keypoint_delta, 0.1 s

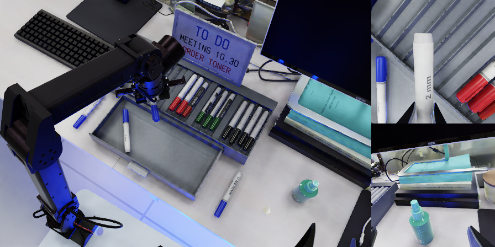R 305 702 79, 30 8 95, 94 17 -31, 88. L -89 743 438, -6 97 23, 98 1 21, 14. Camera 867, 0 90 43, 100 0 0

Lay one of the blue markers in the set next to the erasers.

R500500500500500500500500500 L507502519499501492526502506
